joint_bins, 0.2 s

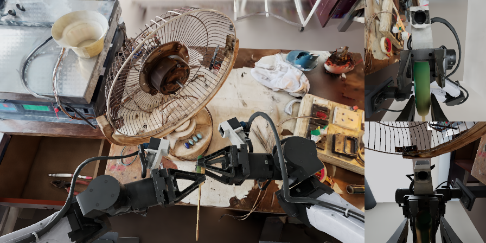R joints 32 75 27 46 -60 91, 196 -20 472, -3 100 -1, -3 -1 -100, 39. L joints -55 64 22 41 18 -90, 164 -12 473, 30 -96 -1, 1 -1 100, 18. Camera 58 3 960, 44 5 -89, 5 -100 -3

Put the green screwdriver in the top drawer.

128 128 128 128 128 128 112 129 127 127 128 129 128 0
